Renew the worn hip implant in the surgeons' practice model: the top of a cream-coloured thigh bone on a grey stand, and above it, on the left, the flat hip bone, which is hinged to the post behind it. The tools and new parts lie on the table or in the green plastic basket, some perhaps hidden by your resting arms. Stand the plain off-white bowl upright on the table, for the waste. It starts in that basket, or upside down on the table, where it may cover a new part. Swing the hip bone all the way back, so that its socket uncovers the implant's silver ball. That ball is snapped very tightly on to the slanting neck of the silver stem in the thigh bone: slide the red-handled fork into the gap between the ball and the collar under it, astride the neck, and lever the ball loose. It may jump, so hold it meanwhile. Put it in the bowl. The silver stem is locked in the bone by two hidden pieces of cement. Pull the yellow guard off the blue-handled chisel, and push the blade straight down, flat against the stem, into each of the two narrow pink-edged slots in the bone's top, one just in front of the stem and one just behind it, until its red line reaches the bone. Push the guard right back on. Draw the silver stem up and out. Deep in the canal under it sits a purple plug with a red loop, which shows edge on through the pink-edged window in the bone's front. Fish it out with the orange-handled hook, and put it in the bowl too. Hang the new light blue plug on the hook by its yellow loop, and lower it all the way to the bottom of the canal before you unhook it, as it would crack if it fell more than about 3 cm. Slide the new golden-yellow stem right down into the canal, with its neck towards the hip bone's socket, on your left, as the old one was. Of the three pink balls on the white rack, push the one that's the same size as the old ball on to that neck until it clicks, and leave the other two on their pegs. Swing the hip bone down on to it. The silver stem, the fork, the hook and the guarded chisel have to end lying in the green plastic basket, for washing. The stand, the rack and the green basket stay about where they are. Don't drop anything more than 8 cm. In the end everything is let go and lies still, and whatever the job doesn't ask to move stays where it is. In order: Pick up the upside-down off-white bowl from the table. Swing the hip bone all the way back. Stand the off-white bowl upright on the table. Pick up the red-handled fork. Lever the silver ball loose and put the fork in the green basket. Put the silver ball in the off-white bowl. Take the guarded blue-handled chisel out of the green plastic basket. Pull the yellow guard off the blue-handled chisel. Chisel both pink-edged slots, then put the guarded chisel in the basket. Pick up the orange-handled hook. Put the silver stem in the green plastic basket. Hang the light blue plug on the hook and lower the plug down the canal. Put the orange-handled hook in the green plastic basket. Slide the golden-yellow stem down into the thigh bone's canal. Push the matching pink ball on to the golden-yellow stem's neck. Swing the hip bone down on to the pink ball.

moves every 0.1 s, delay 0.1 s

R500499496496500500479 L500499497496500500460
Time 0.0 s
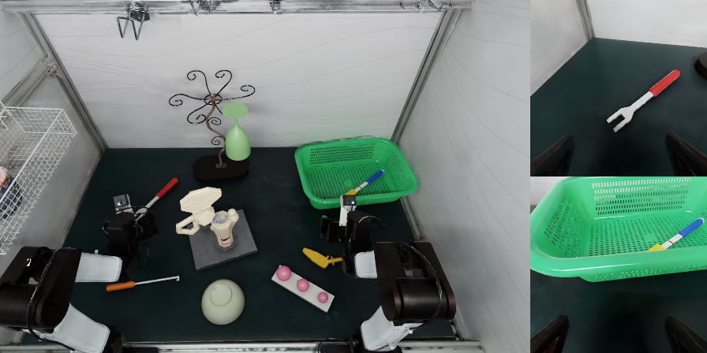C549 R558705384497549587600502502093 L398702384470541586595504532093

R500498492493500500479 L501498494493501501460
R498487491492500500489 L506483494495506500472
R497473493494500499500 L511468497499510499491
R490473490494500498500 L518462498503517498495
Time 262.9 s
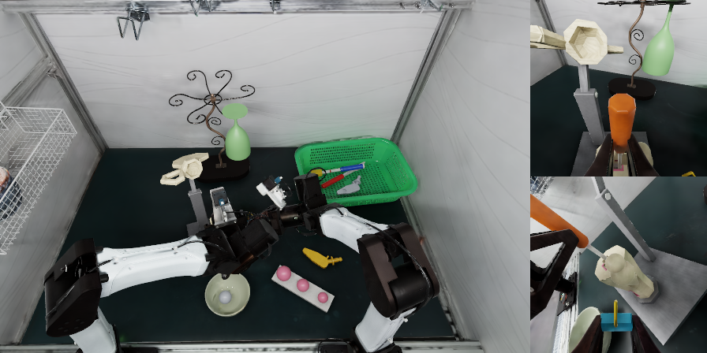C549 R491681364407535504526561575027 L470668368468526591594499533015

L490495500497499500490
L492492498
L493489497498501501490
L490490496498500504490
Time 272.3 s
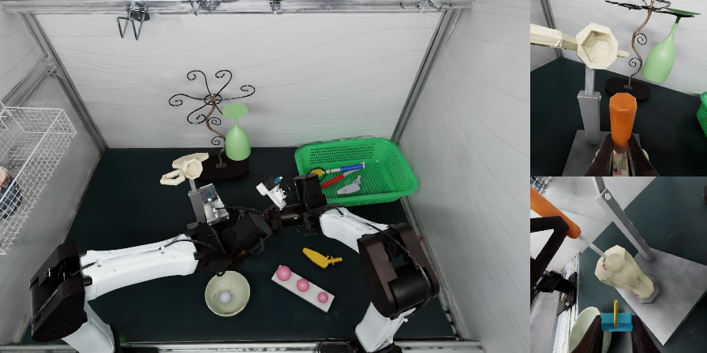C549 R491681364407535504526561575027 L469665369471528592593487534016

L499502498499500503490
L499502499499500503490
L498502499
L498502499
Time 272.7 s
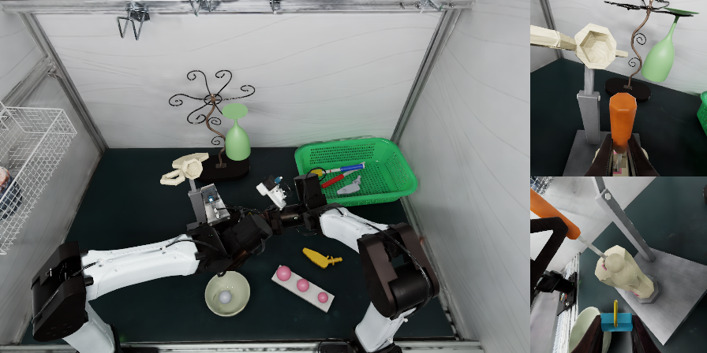C549 R491681364407535504526561575027 L469665368471528592593488533016

L498502499
L498501499
L497501499
L496500498
L496500498
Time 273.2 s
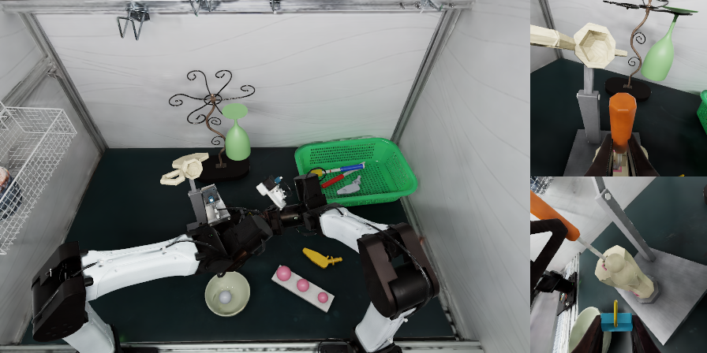C549 R491681364407535504526561575027 L469665368471528591594489533016

L494498498
L493498498
L494499498
L494500498501500501490
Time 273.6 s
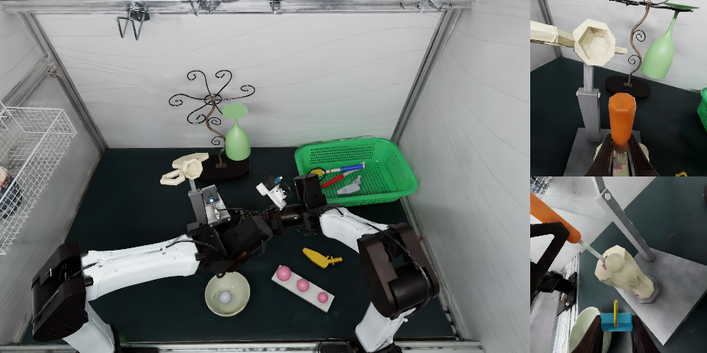C549 R491681364407535504526561575027 L469666368472529591594489533015

L494501499
L494503499
L494501498
L493500498
L493499498
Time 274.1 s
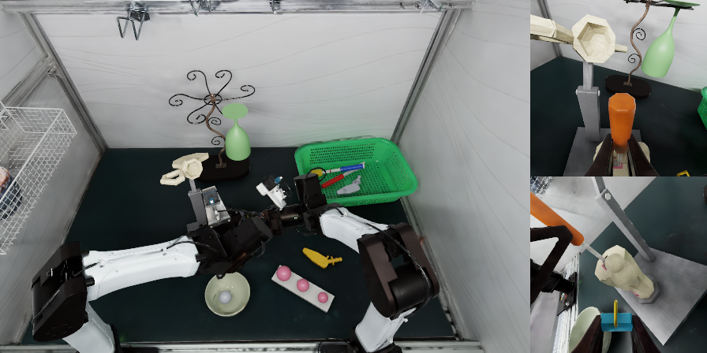C549 R491681364407535504526561575027 L469667368472529591594489532015

L493499498
L493498498
L494498498
L494497499
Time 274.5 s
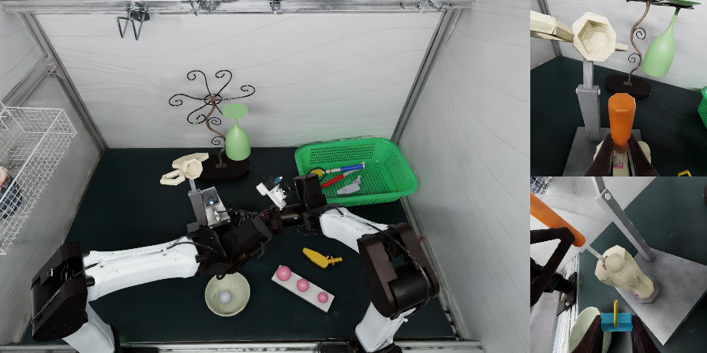C549 R491681364407535504526561575027 L469667367472529592594488532015

L495497499
L495497499
L496497500
L497498500
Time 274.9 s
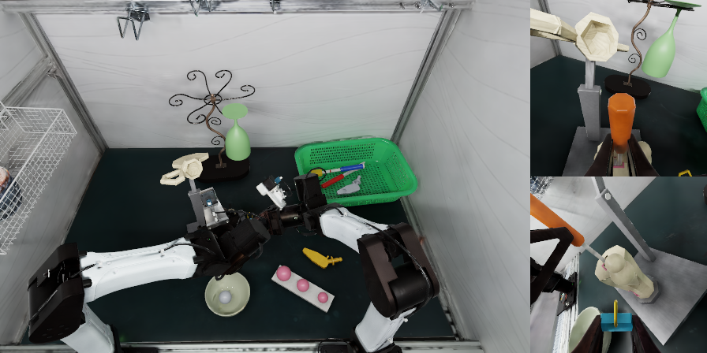C549 R491681364407535504526561575027 L469667367473529592594487532015

L497499500
L497500500
L497500500
L497500500
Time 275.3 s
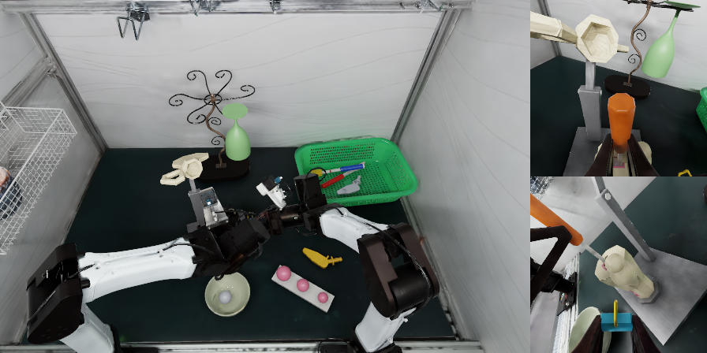C549 R491681364407535504526561575027 L469667367473529592594488532015

L497500500
L497500500
L498500500
L498499500
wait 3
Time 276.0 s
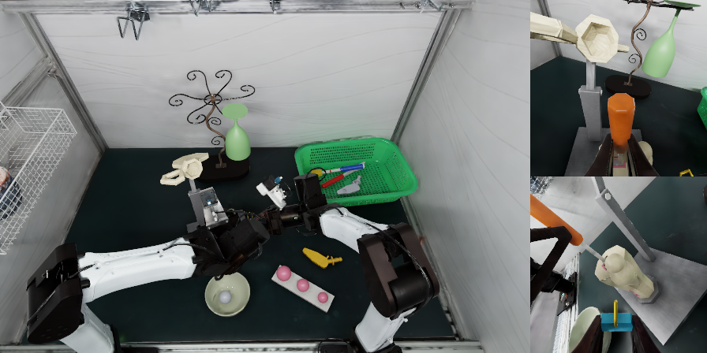C549 R491681364407535504526561575027 L468667367472529592594489532015

L499499501500499501490
L500499501500499502490
L502499501500499503490
L504498502500499503490
L507497503
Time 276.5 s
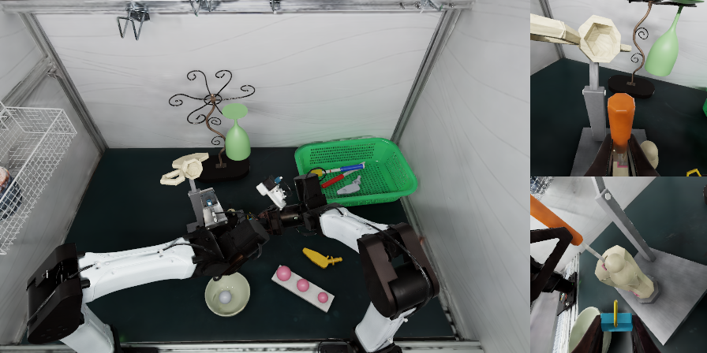C549 R491681364407535504526561575027 L467667367471529591594493532016

L509498504500500502490
L510500504
L510501505
L510501504
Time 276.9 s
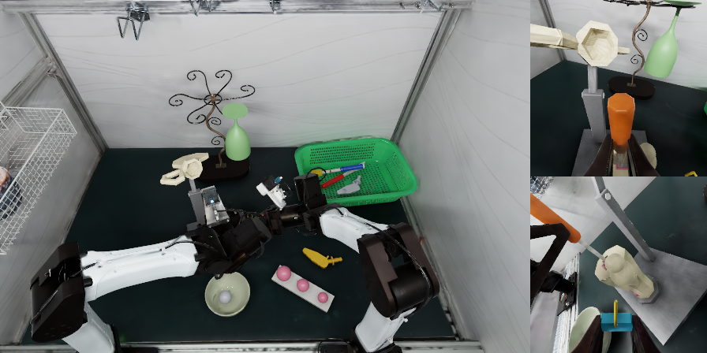C549 R491681364407535504526561575027 L468666367470528591594494533016

L509501504
L508502504
L507502504
L507505503500500499490
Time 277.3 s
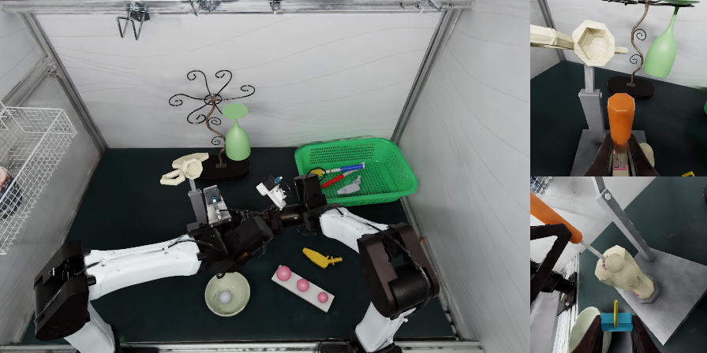C549 R491681364407535504526561575027 L469666368470528591594495533016

L507508503
L506510503
L506513503
L506513503
L505516503
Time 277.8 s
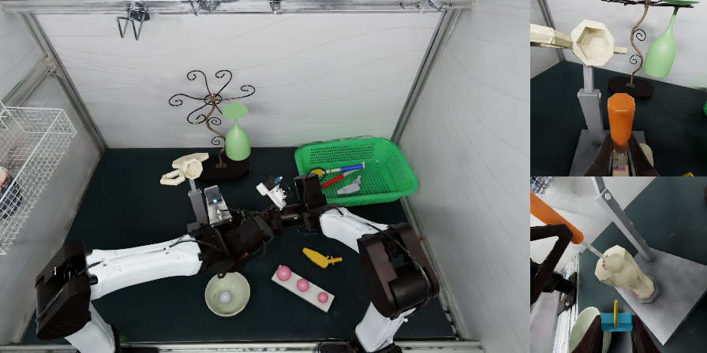C549 R491681364407535504526561575027 L469666368470528591594494533016

L505518502
L504520502
L505521502
L505521502497501501490
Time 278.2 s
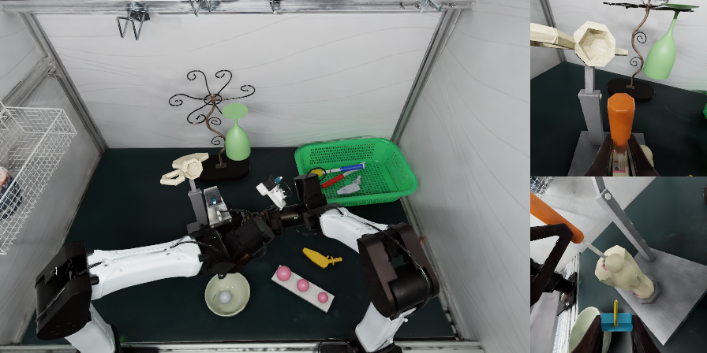C549 R491681364407535504526561575027 L469666368469525592594493534016

L505522502496501501490
L505522502496502501490
L504522502496501501490
L505522503496501501490
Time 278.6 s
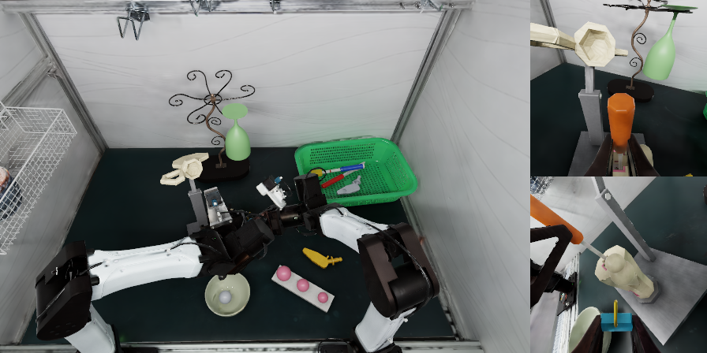C549 R491681364407535504526561575027 L469666367469524592594493533016

L505522502495502500490
L505522502495502500490
L505522502495502500490
L505521502495502500490
L505521503495502500490
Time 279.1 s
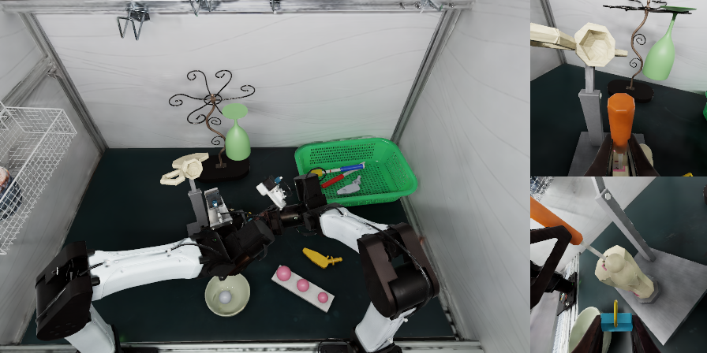C549 R491681364407535504526561575027 L469666367469524592594493533016

L505521503495502500490
L505521503495502500490
L505521502495502500490
L505521502495502500490
L505521502495502500490
L500500500500500500490
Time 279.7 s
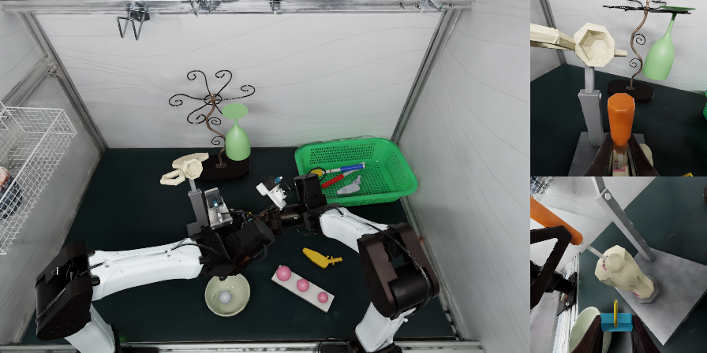C549 R491681364407535504526561575027 L469666367469524592594493533016

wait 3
L499502501
L499502502498501500490
L498501502497501499490
L497500503496501499490
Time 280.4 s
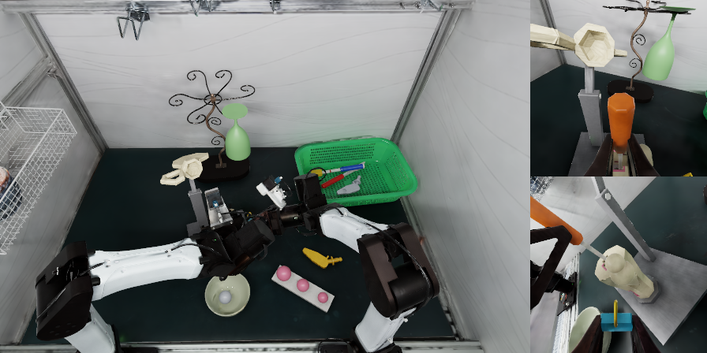C549 R491681364407535504526561575027 L469666367469524592594494533016

L497499503496501498490
L498498502496501497490
L501498502497501496490
L504497501497502495490
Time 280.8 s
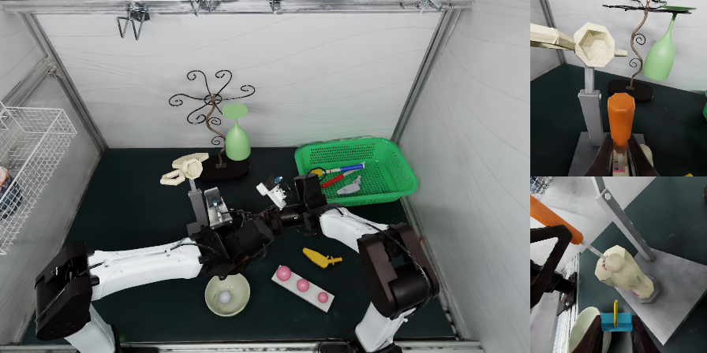C549 R491681364407535504526561575027 L469666368469524592594493533016

L506497501497502495490
L507497501498502495490
L508497502498502495490
L508497502498502495490
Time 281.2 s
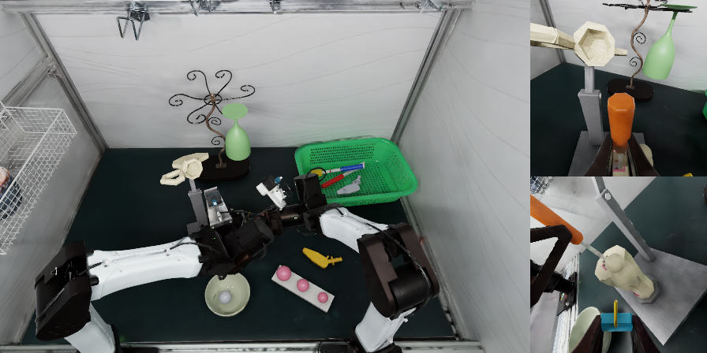C549 R491681364407535504526561575027 L469666368469525592594493533016

L508497502498502495490
L507497502499502495490
L507497502499501495490
L507497502499501495490
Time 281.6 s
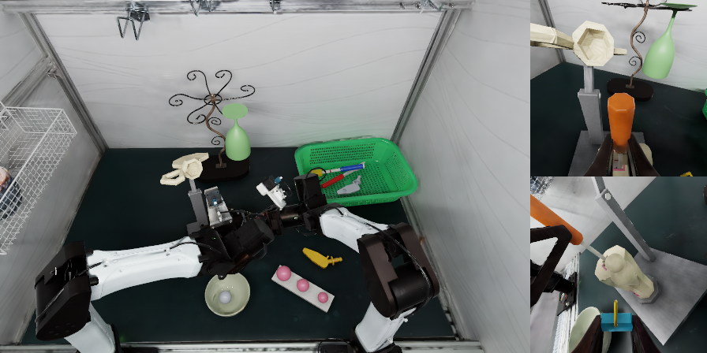C549 R491681364407535504526561575027 L470666368470526592594493533016

L506497501499501496490
L503497501500501497490
L502494501502500496490
L502494501502500497490
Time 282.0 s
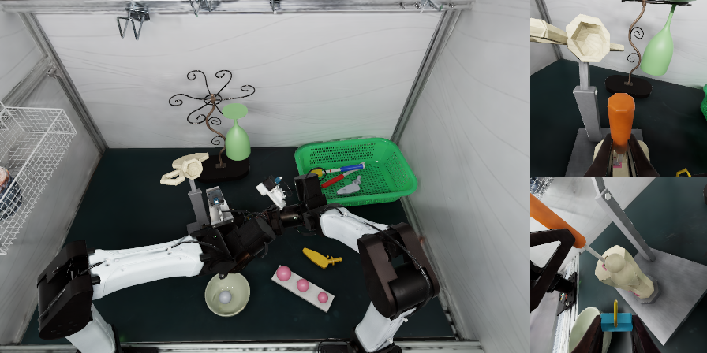C549 R491681364407535504526561575027 L471667368471529591595493532016

L502494501502500497490
L502494501502500497490
L502494501502500497490
L502494501502500497490
L502494501502500497490
L501494501502500497490
L501495501502500497490
L501495501502499496490
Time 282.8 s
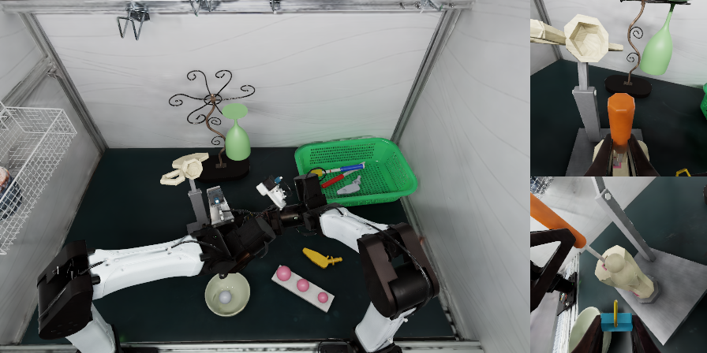C549 R491681364407535504526561575027 L471667368472529591595494531016

L500496502502499495490
L500498502502499495490
L500500503502499495490
L500503503502499496490
L500505502502499496490
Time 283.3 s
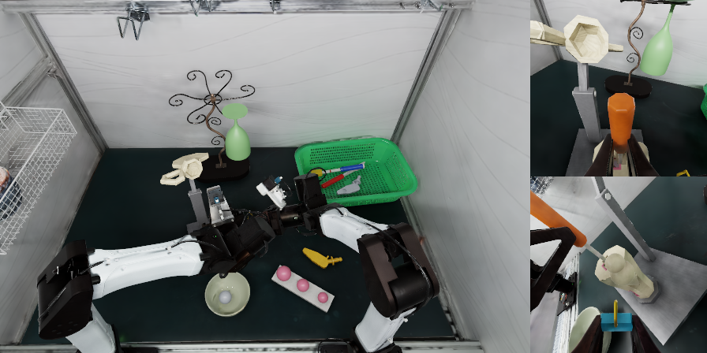C549 R491681364407535504526561575027 L471667368471529591595494532015

L500507501502499496490
L500509501502499496490
L500510500501499497490
L499511500501499497490
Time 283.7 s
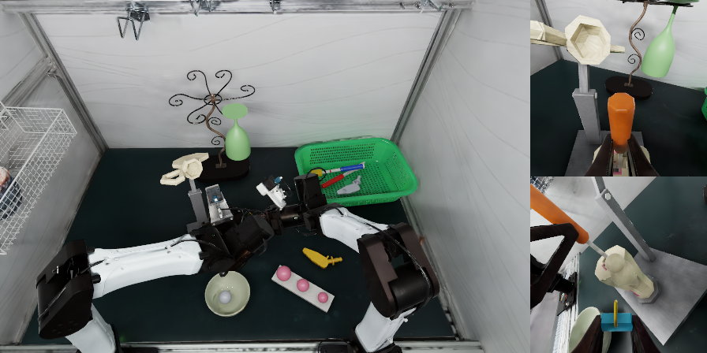C549 R491681364407535504526561575027 L470667369471528591594493532015

L499511500
L499512500
L500511500
L500511500
